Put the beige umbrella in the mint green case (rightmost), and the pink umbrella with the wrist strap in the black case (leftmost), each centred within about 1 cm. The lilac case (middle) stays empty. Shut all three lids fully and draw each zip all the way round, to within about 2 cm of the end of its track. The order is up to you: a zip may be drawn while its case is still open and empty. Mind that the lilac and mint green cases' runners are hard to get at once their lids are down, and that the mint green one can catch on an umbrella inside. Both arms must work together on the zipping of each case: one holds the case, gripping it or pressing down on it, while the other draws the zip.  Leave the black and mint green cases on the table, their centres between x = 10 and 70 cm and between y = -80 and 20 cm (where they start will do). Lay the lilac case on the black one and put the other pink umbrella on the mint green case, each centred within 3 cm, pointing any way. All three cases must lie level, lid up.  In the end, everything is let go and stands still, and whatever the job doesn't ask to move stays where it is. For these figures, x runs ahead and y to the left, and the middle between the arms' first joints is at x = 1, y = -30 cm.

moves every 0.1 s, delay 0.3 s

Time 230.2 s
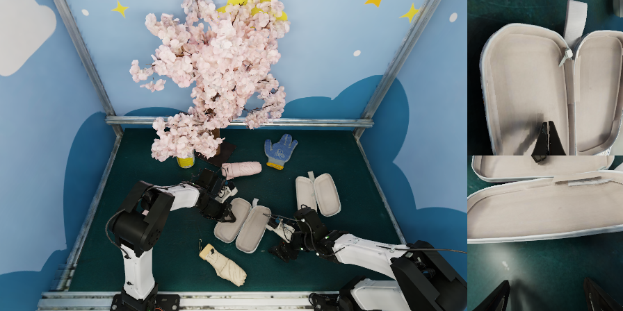C550 R549720332444578527548504587079 L514719352568573490562436456000

R467460525509498504500 L493510499500499507500
R464451528511499506500 L493510499500499507500
R461443532513499507500 L493510499499499507500
R459441534513499508500 L493510499499499507500
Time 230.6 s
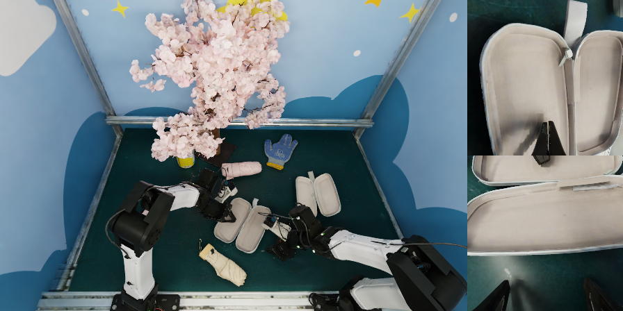C550 R546720333446581524548506588079 L514719352568573490562436456000

R457445534513499508500 L493510499500499507500
R455450534513499509500 L493510499500499507500
R458453534515499511500 L493510498499499507500
R452451539517499514500 L494510497499499507500
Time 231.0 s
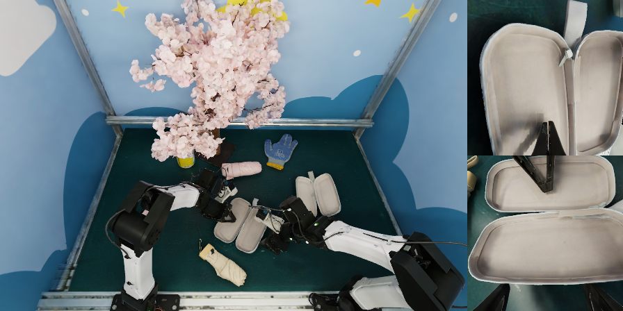C550 R540713336449583522548506588079 L514719352568573491562436456000

R454449540520499516500 L495510496499500506500
R455449540521498518500 L496510496499500506500
R458447539522498519500 L496510496499500506500
R461449537521498518500 L496510496499500506500
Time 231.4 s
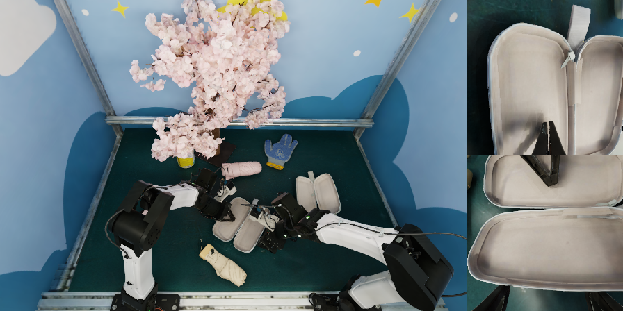C550 R538713335455588517549508587079 L514719353568573491563436456000

R457450538520498517500 L496510496499500506500
R458451536520498516500 L496510496499500506500
R457456536518498515500 L496510496499500506500
R467465528515499513500 L496510496499500506500
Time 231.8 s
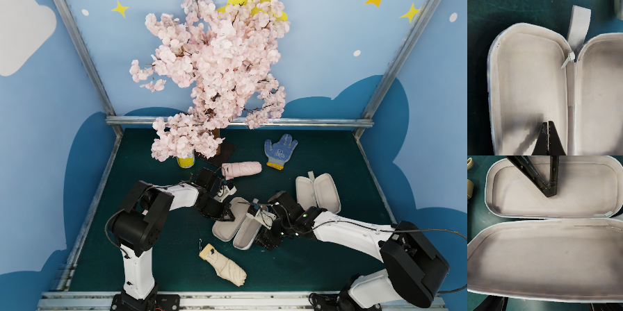C550 R535712338453586519549507587079 L513719353568573491563436456000

R469472526513499511500 L496510496499500506500
R469473525513499511500 L496510496499500506500
R468473526513498511500 L496510496499500506500
R467472526514498512500 L496510496499500506500
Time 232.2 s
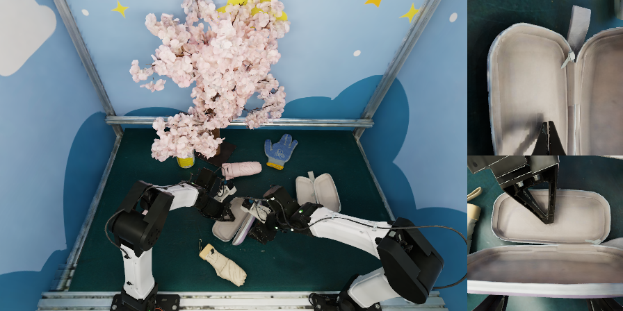C550 R530708342450583523548505588079 L513719353568573491563436456000

R467470526514498512500 L496510496499500506500
R466469526514498512500 L496510496499500506500
R465468527515498513500 L496510496499500506500
R467468525515498513500 L496510496499500506500
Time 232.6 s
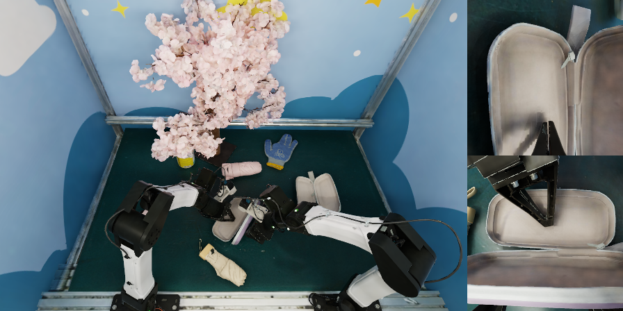C550 R528710343451584522548505587079 L513719353568573491563436456000

R470468523514498513500 L496510496499500506500
R472468522514498512500 L496510496499500506500
R473468522513498512500 L496510496499500506500
R473468522513498512500 L496510496499500506500
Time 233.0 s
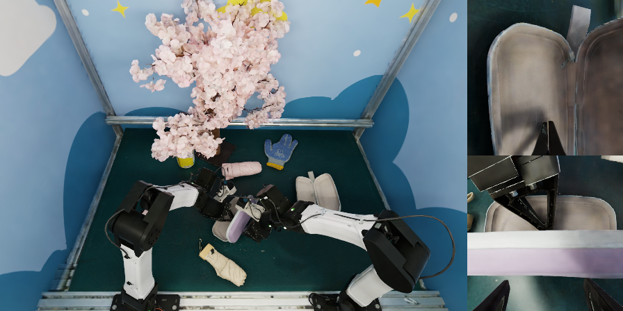C550 R526710344451584523549505587079 L513719353568573491563436456000

R473468521513497512500 L496510496499500506500
R475471519513498511500 L496510496499500506500
R481477515511498509500 L496510496499500506500
R488485511508499507500 L496510496499500506500
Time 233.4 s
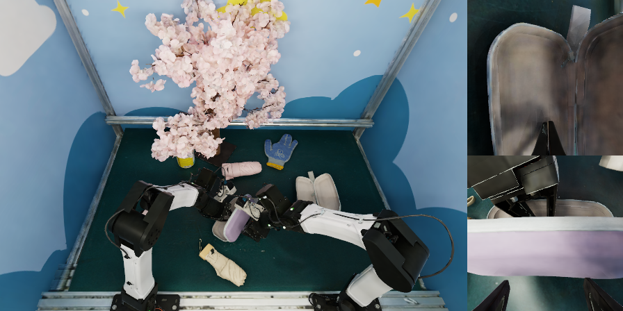C550 R525709345449583524548504587079 L513719353568573491563436456000

R494489508505499505500 L496510496499500506500
R497493506503500503500 L496510496499500506500
R499496503 L496510496499500506500
R501498501 L496510496499500506500
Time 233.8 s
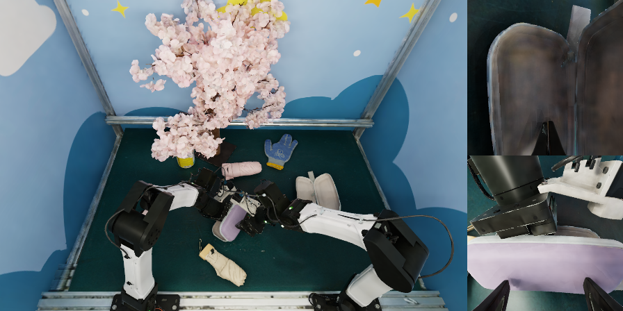C550 R519704349443576530547500588079 L513719353568573491563436456000

L496510496499500506500
L496510496499500506500
L496510496499500506500
L496510496499500506500
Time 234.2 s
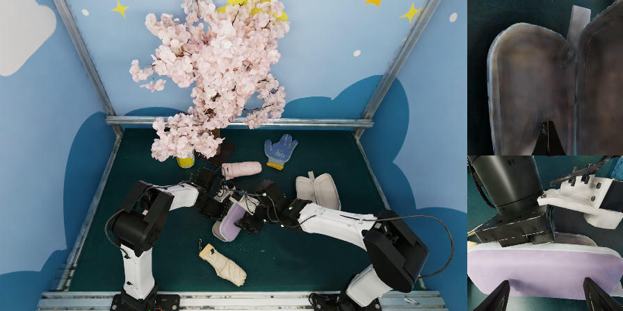C550 R519703350442575531546500589079 L513719353568573491563436456000

L496510496499500506500
L496510496499500506500
L496510496499500506500
L496510496499500506500
L496510496499500506500
L496510496499500506500
L496510496499500506500
L496510496499500506500
L489497498500500504500
L482484501500500502500
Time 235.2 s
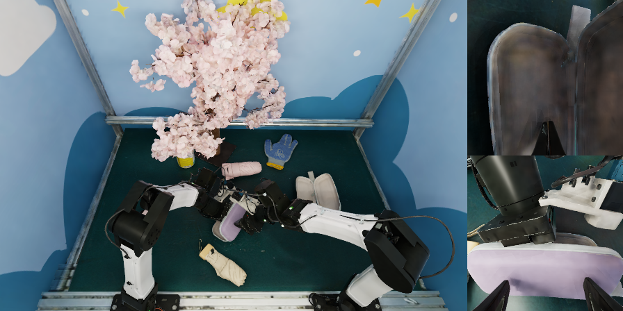C550 R519703349441575531546500589079 L513719353568573491563436456000

L478474503500500500500
L471466500503500502519
L471458498507501503519
L474453496510502503512
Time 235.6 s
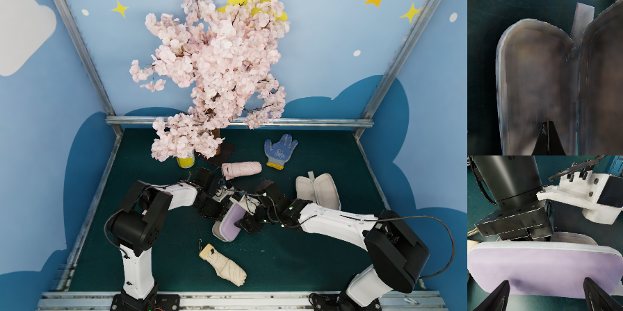C550 R519703349441575531546500589079 L510719353567573491564436459000

R496504502 L473455491512502505536
R493509504 L472460485513502508536
R490512506 L471464481513501510520
R489516507 L472466483513501510537
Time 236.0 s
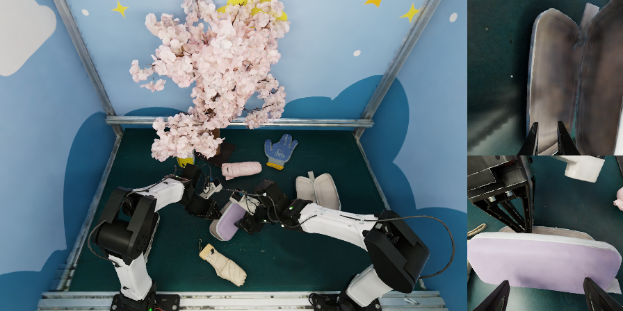C550 R519703349441575531546500589079 L499712352563578493570440461026

R490517507 L475469487512501509537
R491515506 L479473490511501507520
R492513505 L484477491509501506500
R492513504 L487479492508501504500
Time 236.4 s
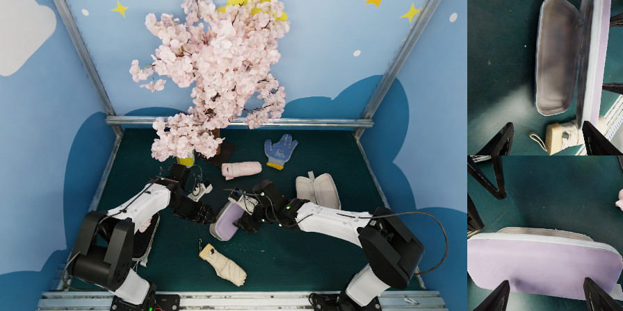C550 R517705351441575531546500589079 L489704347553585501576452457080

R493512503 L491480495508501503500
R494514502 L496482498507502501500
R495516501 L501484500507502499500
R495518500 L503485502507502498500
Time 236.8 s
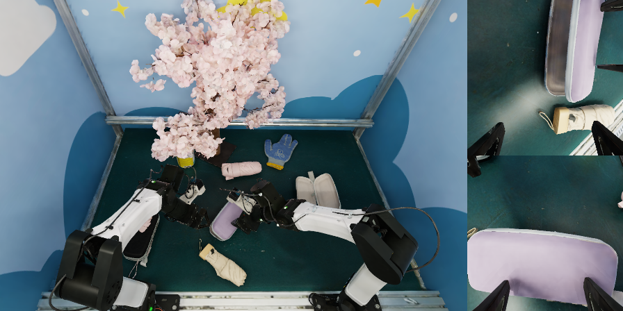C550 R516707352441575531546500589079 L483701343546589505581461456090

R496520500 L505484503507502497500
R497521499 L505483504507502497500
R499520498 L506483505507502496500
R500518497498501498500 L506485505506502496500
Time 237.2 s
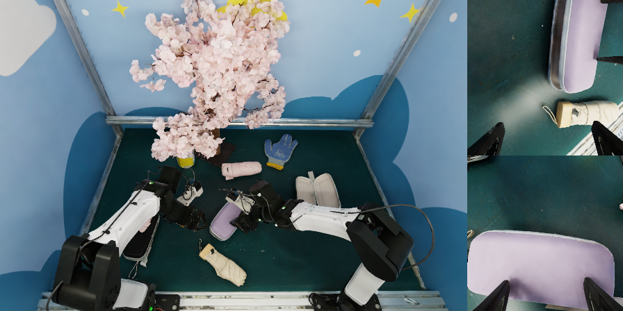C550 R515708353440574531546500589079 L481701342543590505582463456090

R501517496498501498500 L505489504505502497500
R501517495498501497500 L505492504503502497500
R501517495498500497500 L505494504502501498500
R501517495498500497500 L504495504
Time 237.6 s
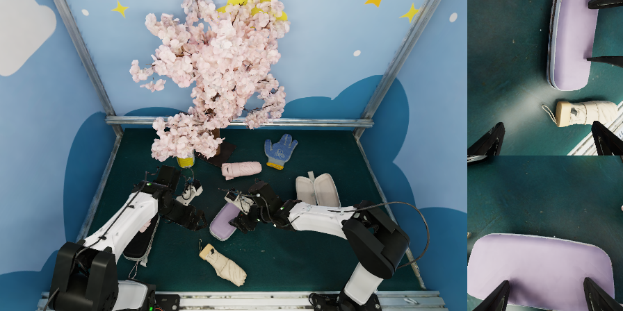C550 R514709354440573532546500589079 L481698342544589509581464454090

R502515496498501497500 L503497502
R504514495498501497500 L502499501
R506514495497500496500
R506514494497500496500
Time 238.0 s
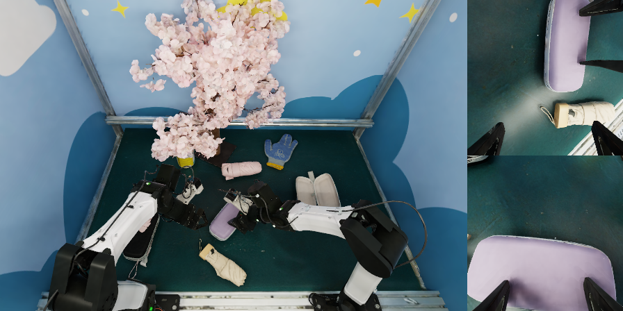C550 R513710354439573532546500589079 L482697343546588510580464452090

R506514494497500495500
R507514494497500495500
R507514494497500495500
R507514494496500495500
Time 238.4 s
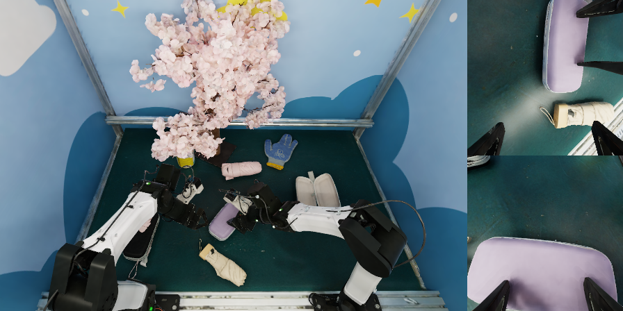C550 R512710354438572533547500588079 L482697343546588510580464452090

R507514494496500495500
R504507496498500497500
R501500498500500499500
R502493498
R502486498
R502469498
R502452498
R517447493497505496487
R532446489496510494487
R545457483493515490478 L520498503500500508500
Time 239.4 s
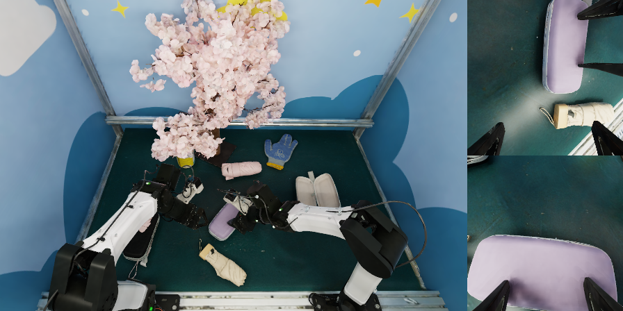C550 R513709353441574532547500588079 L482696343546588510580464452090

R551467481490517487485 L540494506500499516500
R550474485489519486477 L555492509501498523500
R549476489489520485485 L551494511501493528500
R549478495489521488490 L543498512500489531500
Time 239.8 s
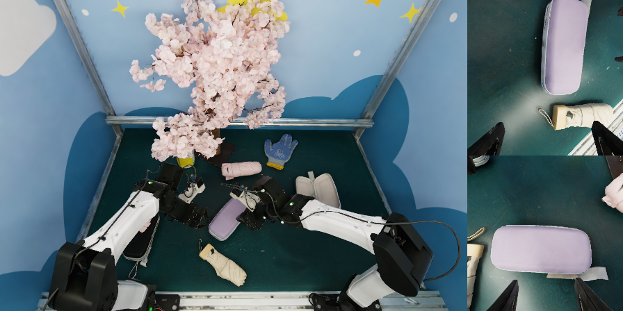C550 R522697349449580533555501584056 L486695343544589510580466450090

R549478499489523491500 L538500511500487533500
R550479505489524494500 L515503506500488526500
R548479509490524495500 L492505500500490519500
R542480514491524497500 L478505494499494513500
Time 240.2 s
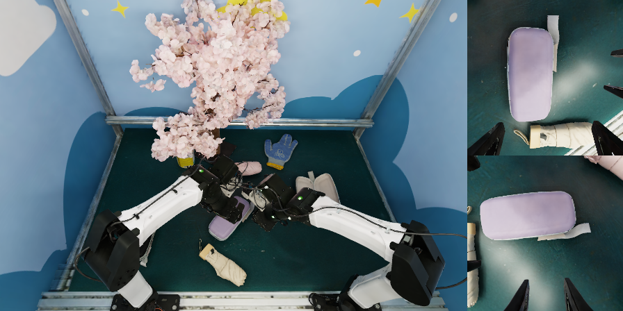C550 R536695345470591528570502571036 L514691348522597511584487447090

R540483517490523497500 L480503496499496509500
R538489518489523496500 L485501499500497507500
R536491517488523496500 L488501499500498505500
R535491515488522496500 L490501500500498504500
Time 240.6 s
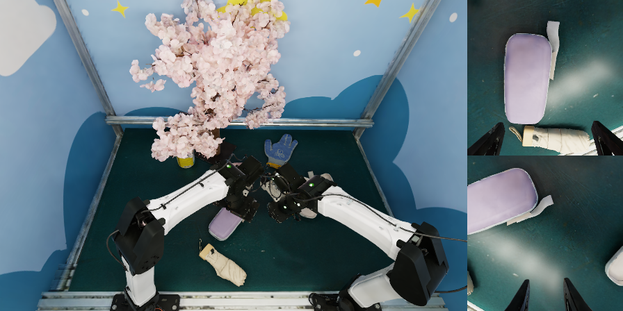C550 R548692348480595524584504554036 L516692348510599511587496452090

R535489515488522496500 L493500500
R536489516488523496500 L496500501
R538490517488523496500 L498500501
R538495516488523496500
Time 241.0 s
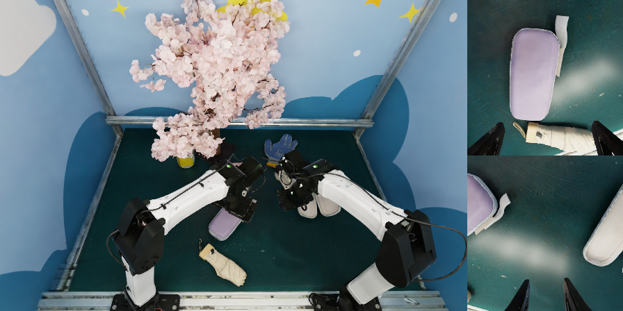C550 R558693355491598515594504533036 L513692348506599512588500453090

R537499515488523495500
R533510514491516496500
R529519514494510498500
R520512508498505499500
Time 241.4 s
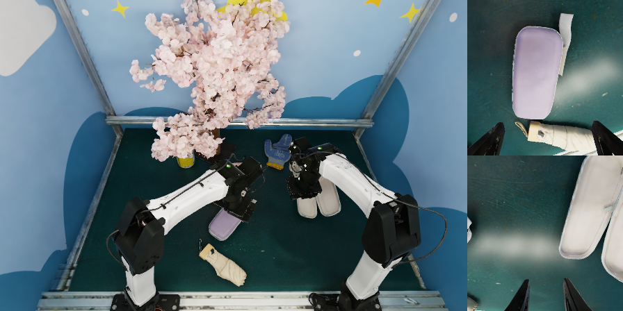C550 R569694362498600504600502510036 L512692348505599512589501454090

R512503505
R505495502
R504492502
R504492501
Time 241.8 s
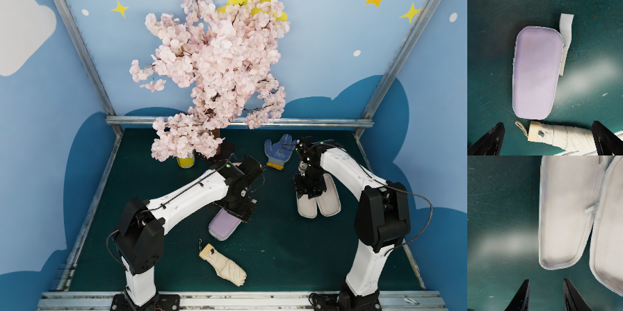C550 R576701366501600495600499497036 L512692348505599512589501454090

R503492500
R503492500
R502492501
R502493502
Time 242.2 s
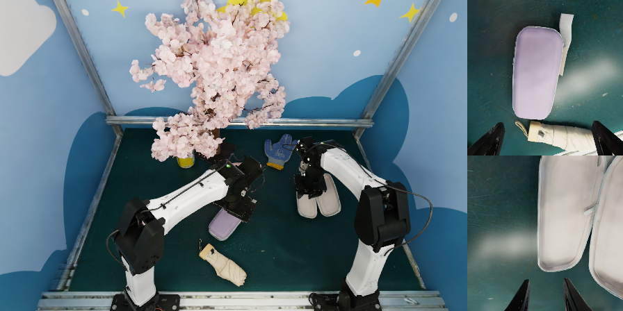C550 R576701367501600496600499498036 L512692348505599512589501454090

R501493501
R500493501
R500495501
R499498501
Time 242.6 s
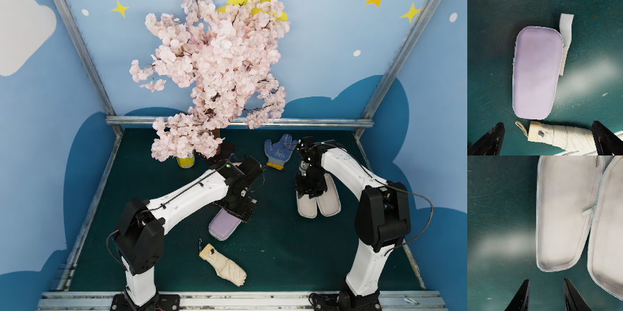C550 R577701367501600496600499498036 L512692348505599512589501454090

hold
hold
hold
L497513505497504502500
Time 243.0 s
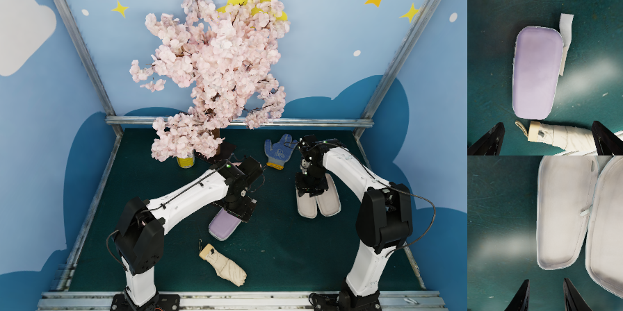C550 R577699367500600498600500498036 L512692348505599512589501454090

L495527511493508505500
L494535514491510506500
L495544515489512507500
L498541513490513506500
L502528510494511503500
L504524507497508501500
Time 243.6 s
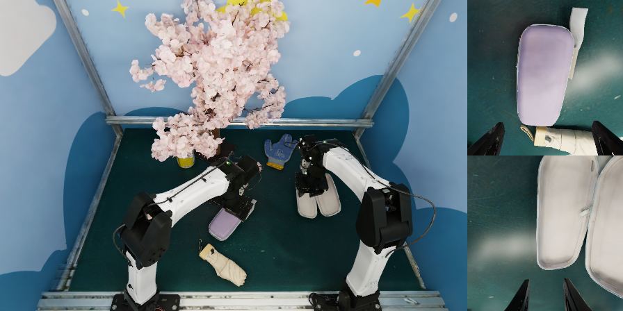C550 R577699367500600498600500498036 L510699351501600505587502451090

L505522503499505499500
L504519502499504499500
L502518500498503500500
L501514500498502501500
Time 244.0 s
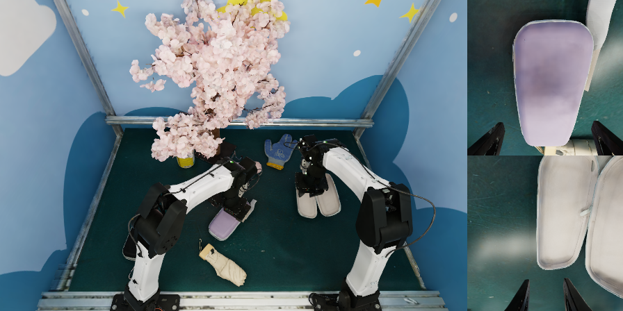C550 R577699367500600498600500498036 L509707354497600499583502444090

L500517499
L500522498498502502500
L499525498498502502500
L499525498498502502500
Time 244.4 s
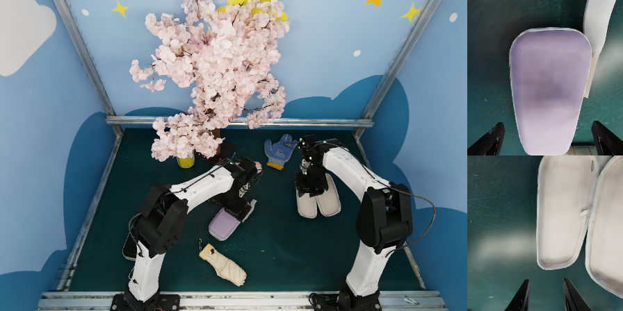C550 R577699367500600498600500498036 L510709355499600500582501443090

L500522499
L500521499
L500521499
L500521498498502502500
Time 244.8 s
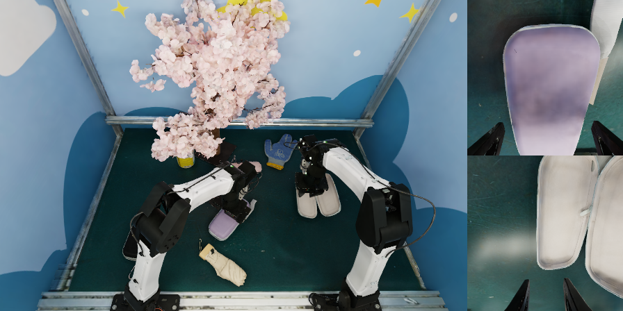C550 R577699367500600498600500498036 L510713354499600500582501443090

L500519498498502502500
L500516498
L499514497498502502500
L499513497498502502500
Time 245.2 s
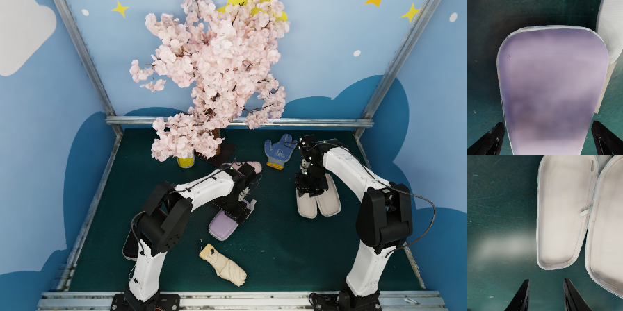C550 R577699367500600498600500498036 L510715355499600500582501443090

L498513497498502502500
L498511497498502502500
L499506498
hold
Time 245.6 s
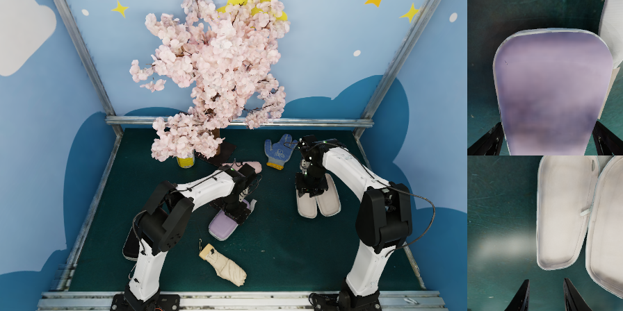C550 R577699367500600498600500498036 L510717355499600500582501443090

hold
hold
L500499499500500500495
L501499499500500500495
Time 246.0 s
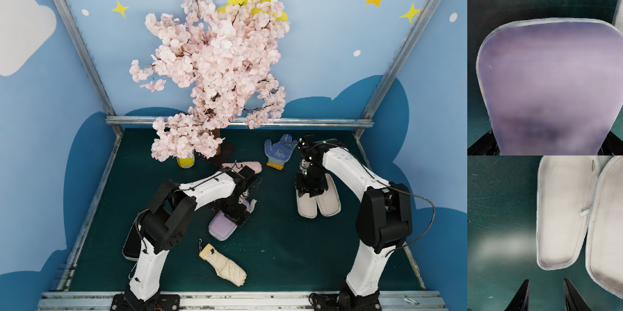C550 R577699367500600498600500498036 L509719354497600498581501442090

L501499500500500500492
L500499500500500500492
L500499500500499500495
L500499500500500500495
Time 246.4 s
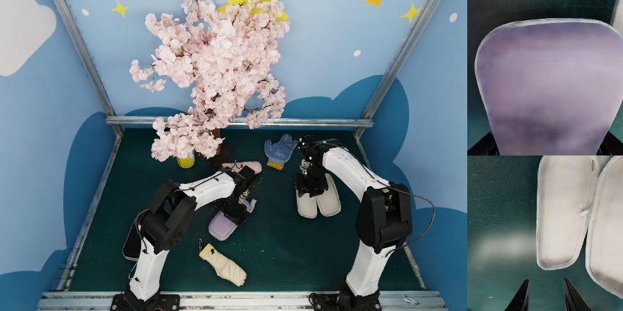C550 R577699367500600498600500498036 L509719354497600499581501442087

L500500499500500500506
L500499500
hold
hold
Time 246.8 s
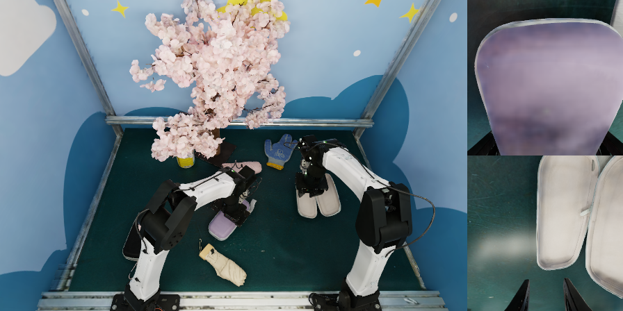C550 R577699367500600498600500498036 L509719354497600499581501442086

L500478500
L500456500
L492444496500498499500
L484441491501496499500
L469455481501494499500
L460469479500491500500
L457483478500489500500
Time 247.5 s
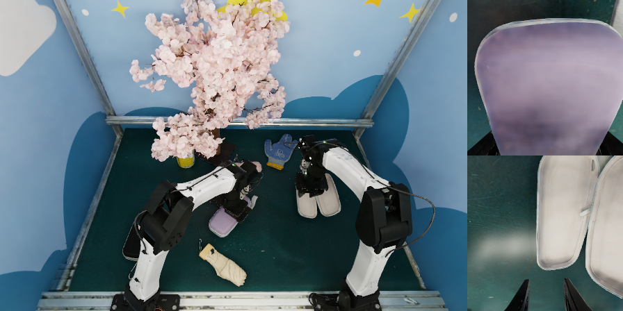C550 R577699367500600498600500498036 L509711354497600498581501442086

L457490480499488500500
L459492481501488499500
L461491484502489498500
L462491487503489497500
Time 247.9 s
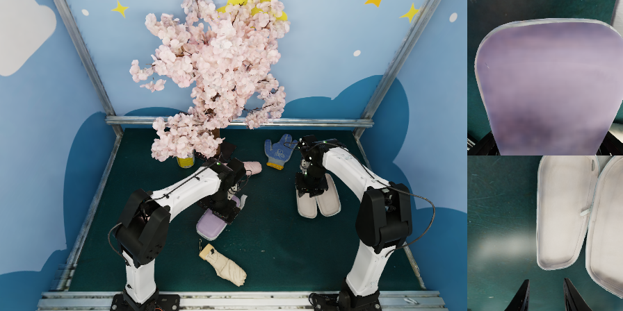C550 R577699367500600498600500498036 L496703347496600497586502448086

L462491491504489497500
L463493492504490497500
L461494494503491498500
L460494495503493498500
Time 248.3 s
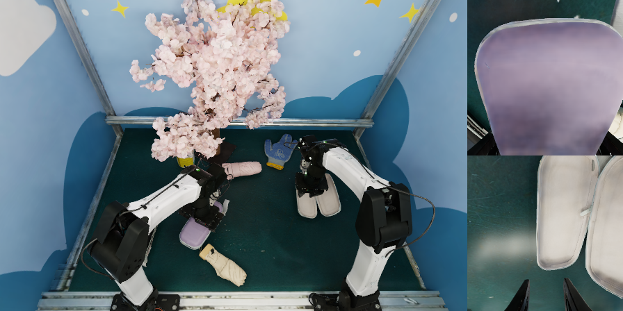C550 R577699367500600498600500498036 L484702341496600496590502457086

L460495497503494498500
L458495497503495498500
L458495499503496498500
L457496499502497499500
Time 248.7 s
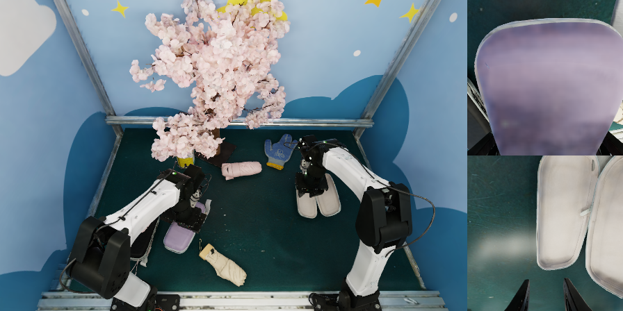C550 R577699367500600498600500498036 L471702338497600496595502468086

L457496500502498499500
L457496499501498499500
L457496499502498499500
L458497498502499499500
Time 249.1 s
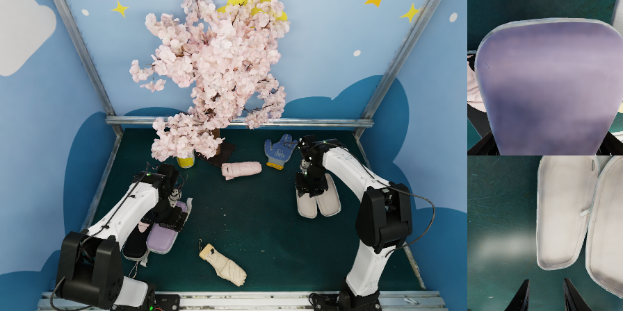C550 R577699367500600498600500498036 L457701338498600497597502477086

L462498498502499499500
L467498499502500499500
L474498501502501499500
L483498502
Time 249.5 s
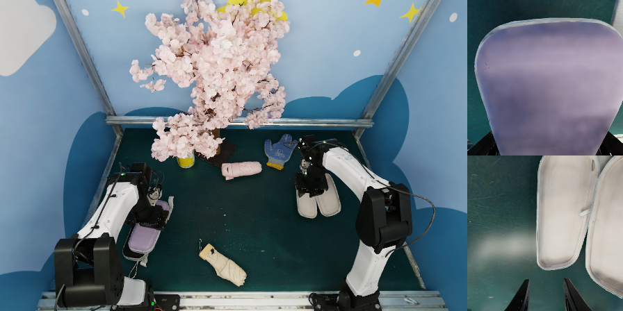C550 R577699367500600498600500498036 L442702338498600496599501484086

L491504504
L496507505502502500500
L497510505
L498511503
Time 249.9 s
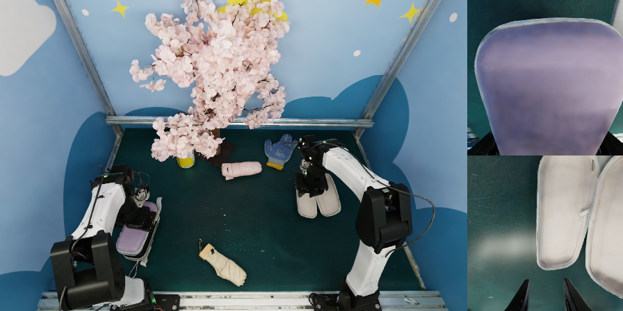C550 R577699367500600498600500498036 L434702337499600496599501485086

L498510503
L498509503
L498509503
L498509503
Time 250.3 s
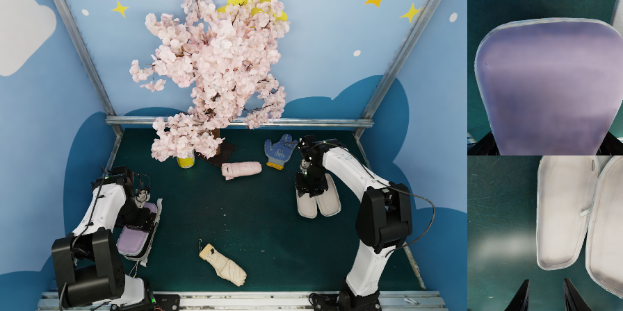C550 R577699367500600498600500498036 L433705337499600496599501484086

L498506503
L498503503
L498501503
L498500502
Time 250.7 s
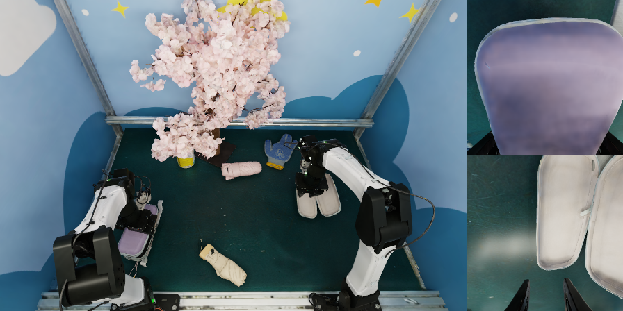C550 R577699367500600498600500498036 L433708337499600496599501484086

L498500502
L498500501
hold
hold
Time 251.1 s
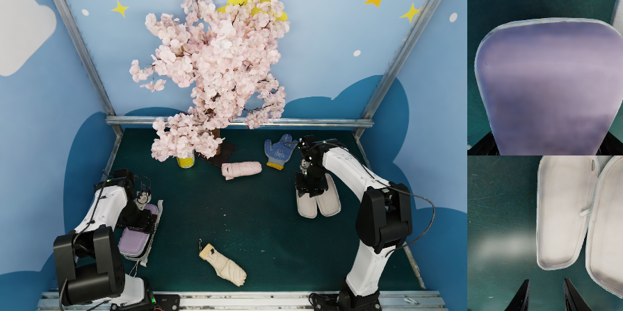C550 R577699367500600498600500498036 L433708338498600497599501484086

hold
L501500500501500499514
L501500500501500499505
hold
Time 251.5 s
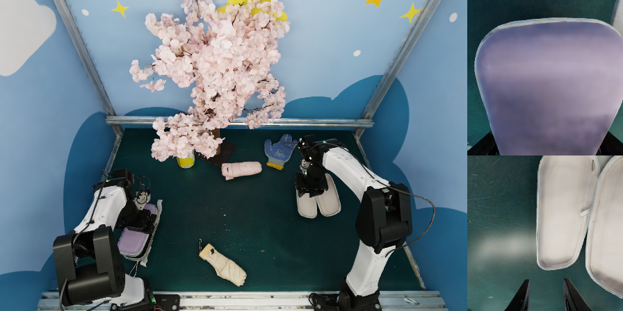C550 R577699367500600498600500498036 L433708338498600497599501484086

hold
hold
hold
hold
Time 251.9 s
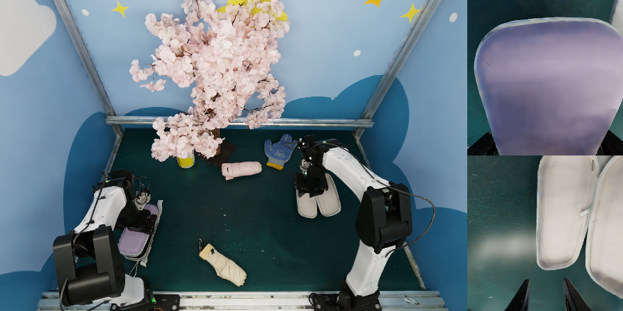C550 R577699367500600498600500498036 L433708338499600497599501484090

hold
hold
hold
hold
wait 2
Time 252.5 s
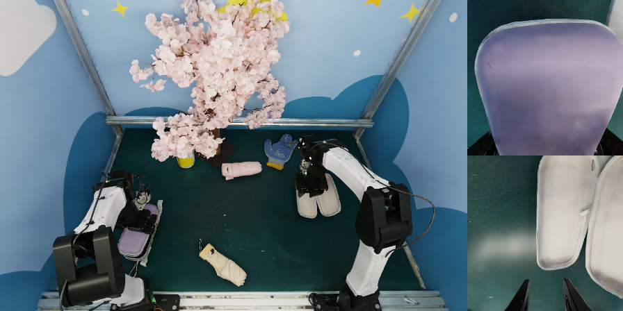C550 R577699367500600498600500498036 L433708338499600498599500484090

R498510503 L500485500
R496520507 L500470500
R495527508 L500458500
R495531507 L508455497500502500500
R495531506 L518459489498504500500
R495523505 L521471485495505499500
